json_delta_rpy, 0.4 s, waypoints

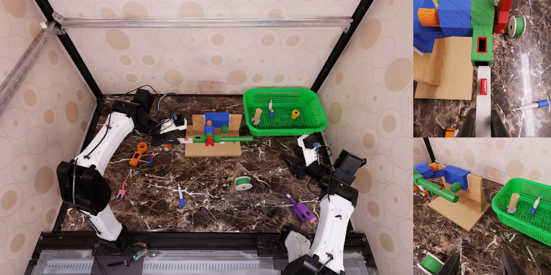R 273 -305 235, 77 53 -36, 56 -83 -2, 43. L 340 99 210, 1 -68 -73, -100 -3 1, 14. Camera -89 -15 912, 53 0 -85, 0 -100 0

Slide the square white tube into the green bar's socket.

{"right": {"position": {"x": 0.0, "y": 0.1, "z": 0.2}, "rotation": {"roll": 0.1, "pitch": -0.1, "yaw": 0.1}, "grip": 0.48}, "left": {"position": {"x": 0.0, "y": 2.3, "z": 3.5}, "rotation": {"roll": -0.6, "pitch": 0.1, "yaw": -0.4}, "grip": 0.00}}
